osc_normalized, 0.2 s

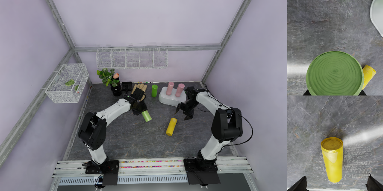R 304 -225 107, -7 31 -95, -49 -84 -24, 74. L 341 45 128, 28 -38 -88, 28 -85 45, 41. Camera -118 53 870, 63 -1 -78, -2 -100 0

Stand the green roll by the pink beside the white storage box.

[-0.026, 0.144, -0.068, -0.140, 0.180, 0.077, -0.61, 0.138, -0.073, 0.001, 0.046, -0.273, -0.182, 1.00]
